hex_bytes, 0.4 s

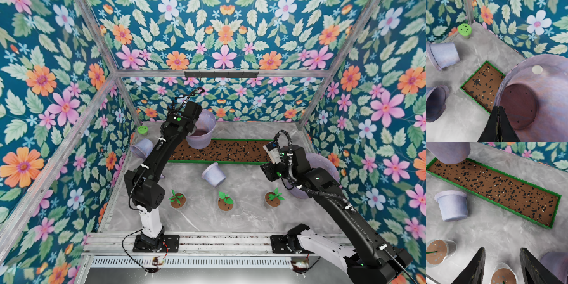R 238 644 374, -29 72 63, 90 0 43, 46. L -156 608 561, -33 69 64, 79 -17 59, 2. Camera 890, 0 79 62, 100 0 0

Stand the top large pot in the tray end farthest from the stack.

8008008008008008007F28675DB99C9AF8376BCFFF
